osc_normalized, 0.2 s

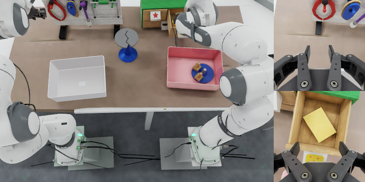R 622 -285 191, 37 1 -93, 21 -98 7, 88. L 527 483 343, 49 4 -87, 8 -100 0, 44. Camera -192 -12 1110, 38 1 -92, 0 -100 -1

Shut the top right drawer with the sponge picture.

[-0.064, -0.001, -0.065, 0.037, -0.064, -0.108, -0.99, 0.000, 0.000, 0.000, 0.000, 0.000, 0.000, 0.01]
